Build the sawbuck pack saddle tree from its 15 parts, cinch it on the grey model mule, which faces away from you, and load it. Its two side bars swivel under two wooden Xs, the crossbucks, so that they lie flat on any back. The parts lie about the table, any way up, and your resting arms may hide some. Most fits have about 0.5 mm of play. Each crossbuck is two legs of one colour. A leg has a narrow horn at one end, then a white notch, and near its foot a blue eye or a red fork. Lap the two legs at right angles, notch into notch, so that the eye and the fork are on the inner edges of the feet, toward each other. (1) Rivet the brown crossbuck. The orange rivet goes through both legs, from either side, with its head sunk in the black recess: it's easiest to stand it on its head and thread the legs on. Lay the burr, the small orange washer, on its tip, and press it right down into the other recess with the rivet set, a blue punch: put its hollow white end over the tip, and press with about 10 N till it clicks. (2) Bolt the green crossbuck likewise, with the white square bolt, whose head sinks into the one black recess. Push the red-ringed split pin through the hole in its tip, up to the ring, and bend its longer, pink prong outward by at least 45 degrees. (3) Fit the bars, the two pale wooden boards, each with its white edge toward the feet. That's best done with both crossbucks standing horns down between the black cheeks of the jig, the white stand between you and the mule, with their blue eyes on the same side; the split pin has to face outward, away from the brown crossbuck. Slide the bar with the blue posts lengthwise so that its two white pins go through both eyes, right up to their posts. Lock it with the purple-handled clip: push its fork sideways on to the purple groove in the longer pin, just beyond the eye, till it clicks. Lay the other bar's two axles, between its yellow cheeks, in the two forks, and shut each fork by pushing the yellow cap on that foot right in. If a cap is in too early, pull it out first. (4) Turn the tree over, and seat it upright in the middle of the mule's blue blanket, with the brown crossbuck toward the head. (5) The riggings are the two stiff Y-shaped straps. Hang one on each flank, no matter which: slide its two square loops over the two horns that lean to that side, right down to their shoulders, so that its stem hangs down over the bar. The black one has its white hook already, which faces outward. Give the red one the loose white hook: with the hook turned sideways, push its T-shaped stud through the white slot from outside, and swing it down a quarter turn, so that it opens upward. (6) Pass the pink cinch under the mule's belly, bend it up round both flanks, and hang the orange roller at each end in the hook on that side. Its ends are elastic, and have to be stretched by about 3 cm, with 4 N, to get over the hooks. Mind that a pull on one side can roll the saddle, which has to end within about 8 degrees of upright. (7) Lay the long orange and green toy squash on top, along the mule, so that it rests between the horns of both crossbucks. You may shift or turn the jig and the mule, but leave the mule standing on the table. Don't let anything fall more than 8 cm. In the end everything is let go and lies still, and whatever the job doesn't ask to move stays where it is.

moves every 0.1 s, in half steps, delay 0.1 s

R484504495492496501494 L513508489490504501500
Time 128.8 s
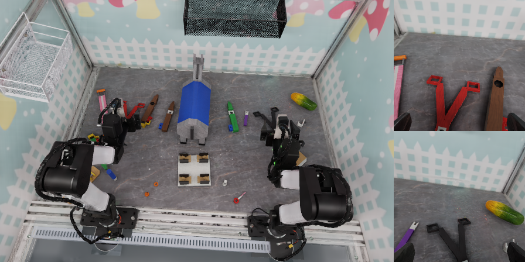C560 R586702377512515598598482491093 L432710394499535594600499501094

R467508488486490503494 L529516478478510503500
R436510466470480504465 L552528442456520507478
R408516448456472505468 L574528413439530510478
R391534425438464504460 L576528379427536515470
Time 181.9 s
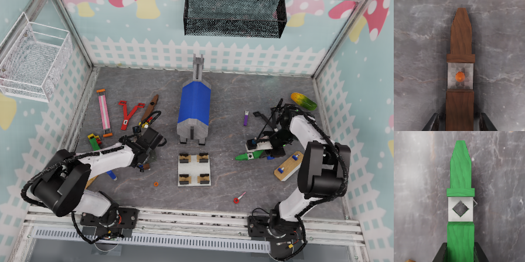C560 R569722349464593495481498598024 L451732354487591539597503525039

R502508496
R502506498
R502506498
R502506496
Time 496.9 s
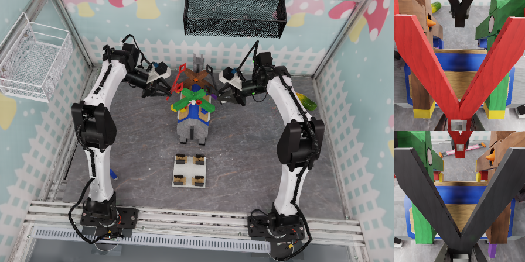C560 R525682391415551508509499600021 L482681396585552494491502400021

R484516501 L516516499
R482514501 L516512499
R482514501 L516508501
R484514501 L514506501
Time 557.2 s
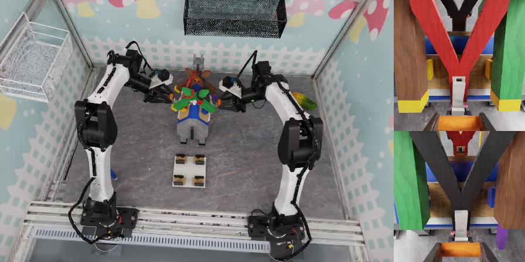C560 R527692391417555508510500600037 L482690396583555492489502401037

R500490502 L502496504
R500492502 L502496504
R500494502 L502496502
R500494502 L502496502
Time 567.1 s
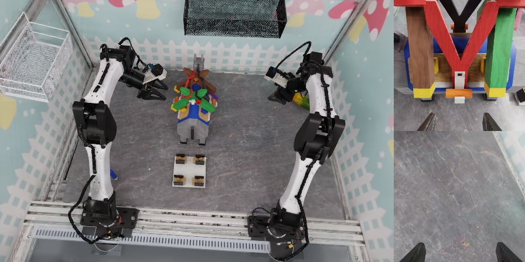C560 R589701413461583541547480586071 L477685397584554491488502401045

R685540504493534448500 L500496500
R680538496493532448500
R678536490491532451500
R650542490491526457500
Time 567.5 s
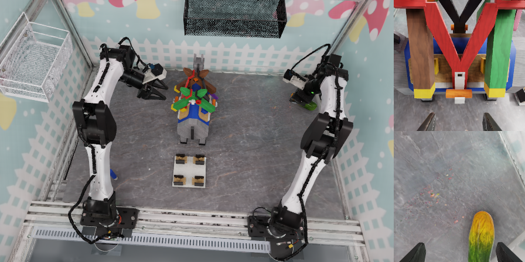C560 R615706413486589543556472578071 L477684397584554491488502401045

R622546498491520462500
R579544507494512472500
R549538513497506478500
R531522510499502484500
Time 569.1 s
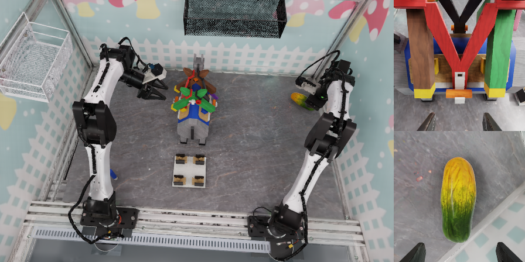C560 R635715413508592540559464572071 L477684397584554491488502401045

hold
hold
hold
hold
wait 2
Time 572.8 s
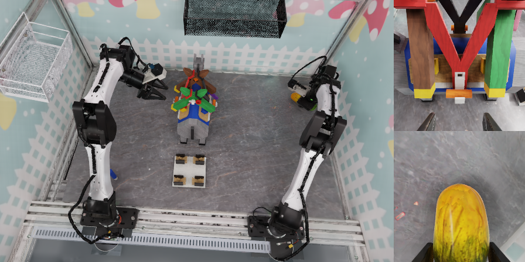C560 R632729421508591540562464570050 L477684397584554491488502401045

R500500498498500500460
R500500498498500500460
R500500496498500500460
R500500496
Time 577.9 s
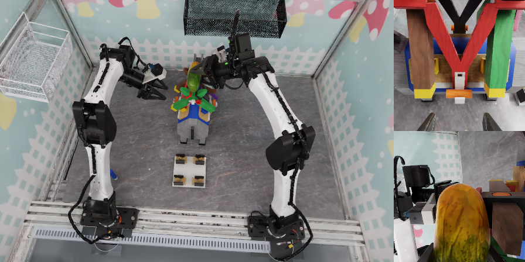C560 R503658396417548526547587489045 L477684397584554491488502401045

R495460492515496507490
R496476494508496505490
R498494500
R498506502
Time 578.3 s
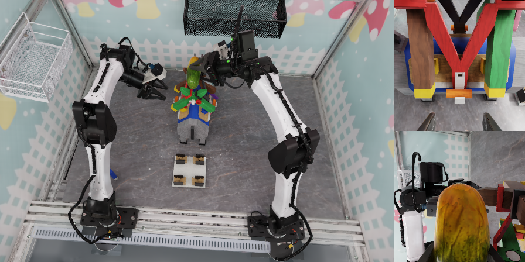C560 R502652395414543528544590496045 L477684397584554491488502401045

R500510504
R500510504
R500510504
R500510504
R500510504
R500510504
R500510504
R500510504
R500510504
R500510504
R500508504
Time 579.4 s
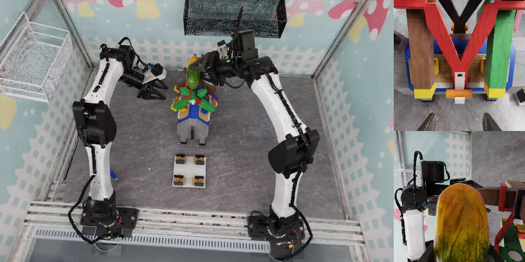C560 R502652395414543528544590497045 L477684397584554491488502401045

R502506502
hold
hold
hold
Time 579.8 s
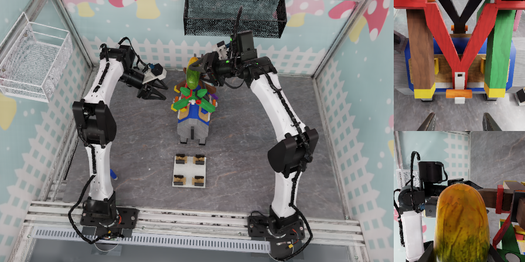C560 R502653395414543527544590496045 L477684397584554491488502401045

R502504498
R502510500
R502514500
R502516500502502500490
R502508500
R504500500506502502490
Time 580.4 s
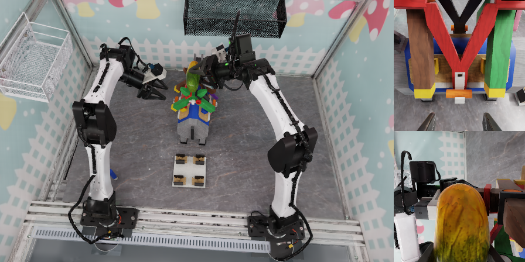C560 R502658395415546526545589493045 L477684397584554491488502401045

R506490500508504501490
R506492498508504501490
R506498498506504502490
R508504499504504500490
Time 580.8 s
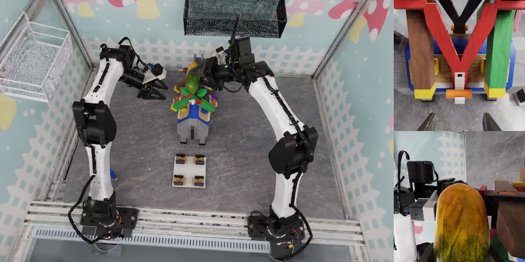C560 R501659395414544526545589495045 L477684397584554491488502401045

R508506499504506500490
R500500500500500500490
hold
hold
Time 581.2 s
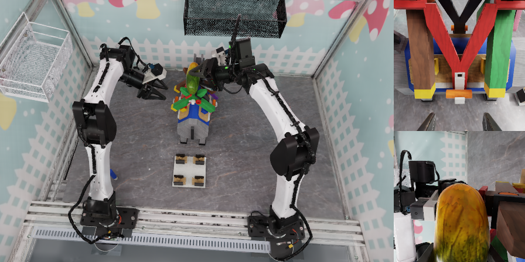C560 R501659395414543527544590497045 L477684397584554491488502401045

hold
hold
hold
hold
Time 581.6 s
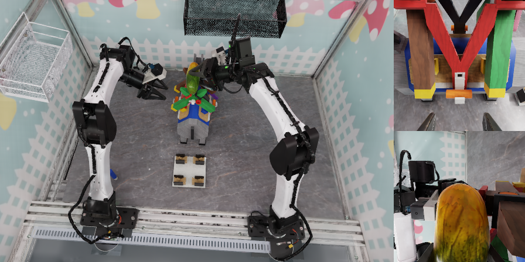C560 R501659395414544527544590496045 L477684397584554491488502401045

hold
R500502500500500500514
R500500502502500500513
R504498500502500500512
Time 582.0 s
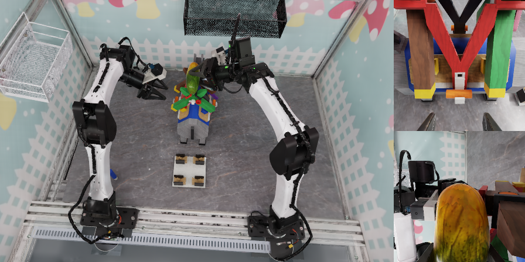C560 R501659395414544527544590496051 L477684397584554491488502401045

R508498499
R518492495
R527486490
R537480487
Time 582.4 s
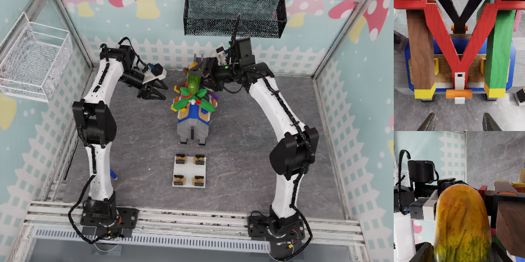C560 R502659395414544527545589496057 L477684397584554491488502401045

R543472481
R552462472
R562454464
R571446459
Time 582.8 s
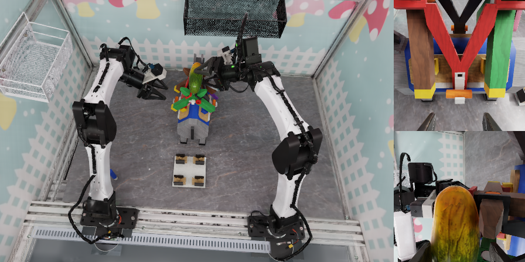C560 R508659395414544527545589495057 L477684397584554491488502401045

R571440455
R557442456
R541444459506496504500
R522454462504494504500
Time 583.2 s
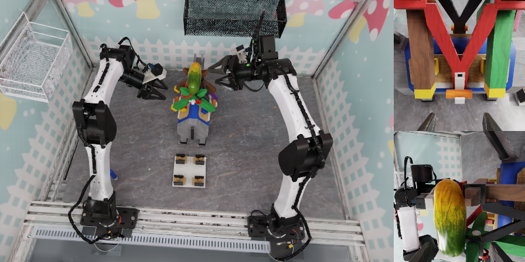C560 R519655393415545528545589493057 L477684397584554491488502401045

R510462467504496504500
R504466474506496504500
R503468478506498504500
R503468478506498504500
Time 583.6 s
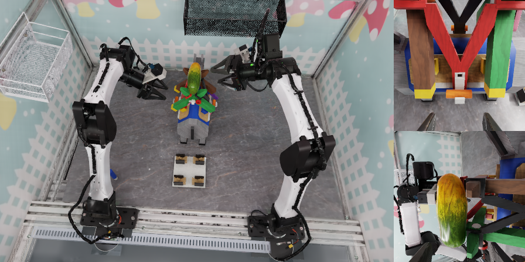C560 R520654392415545527545589493057 L477684397584554491488502401045

R505468478506498504500
R503472480504498504500
R503484488
hold
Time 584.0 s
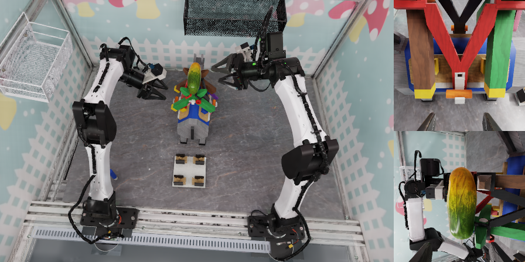C560 R520649389414543527544590497057 L477684397584554491488502401045

R502512504
R500514504
R498512504
R498512504
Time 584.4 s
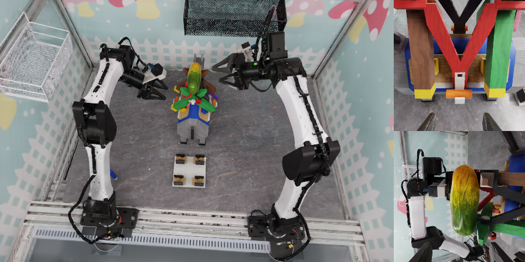C560 R521648388414543527544590497057 L477684397584554491488502401045

R498508506
R498508504
R498508504
R498508504
R498506504
R498506504
R498504504
R498504504
hold
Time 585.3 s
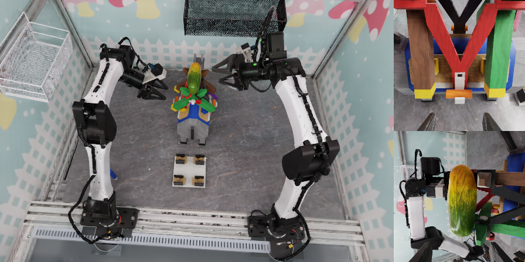C560 R521649389414543527544590496057 L477684397584554491488502401045

hold
hold
hold
hold
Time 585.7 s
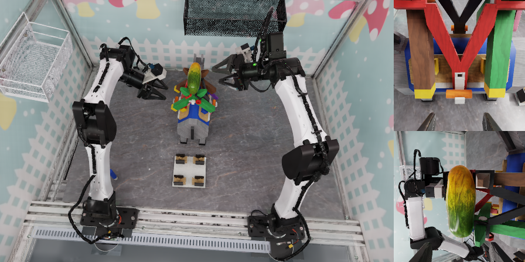C560 R521650389414543526544590496057 L477684397584554491488502401045

hold
hold
hold
hold
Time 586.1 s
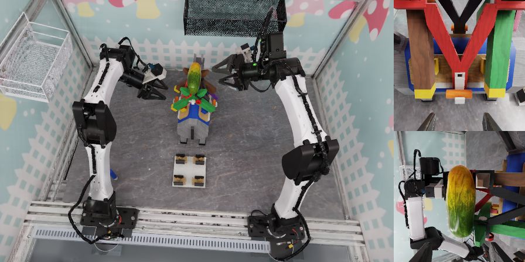C560 R521650389414543526544590496057 L477684397584554491488502401045

hold
hold
hold
hold
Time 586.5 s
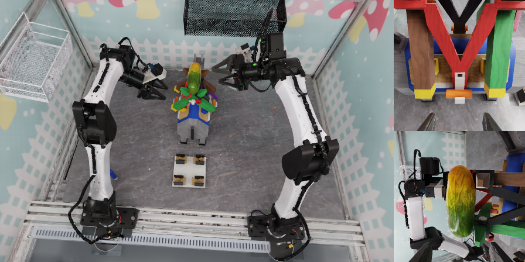C560 R521650389414543526544590496057 L477684397584554491488502401045

done
